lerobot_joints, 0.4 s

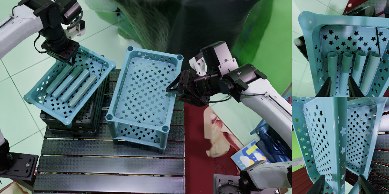R joints 35 76 64 -45 -30 52, 219 -141 202, 10 69 -72, -10 -71 -69, 55. L joints -29 109 106 -85 2 -7, 318 217 174, 2 -5 -100, -38 -92 4, 30. Camera -220 -93 988, 47 5 -88, 11 -99 0
{"right_j1.pos": 34.8, "right_j2.pos": 76.0, "right_j3.pos": 63.7, "right_j4.pos": -44.6, "right_j5.pos": -30.3, "right_j6.pos": 51.9, "right_grip.pos": 58, "left_j1.pos": -28.8, "left_j2.pos": 109.4, "left_j3.pos": 106.2, "left_j4.pos": -84.5, "left_j5.pos": 2.1, "left_j6.pos": -6.7, "left_grip.pos": 32}

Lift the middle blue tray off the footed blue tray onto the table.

{"right_j1.pos": 35.4, "right_j2.pos": 76.8, "right_j3.pos": 66.4, "right_j4.pos": -45.2, "right_j5.pos": -30.2, "right_j6.pos": 53.5, "right_grip.pos": 78, "left_j1.pos": -35.3, "left_j2.pos": 100.9, "left_j3.pos": 99.2, "left_j4.pos": -75.6, "left_j5.pos": 9.1, "left_j6.pos": -20.8, "left_grip.pos": 45}
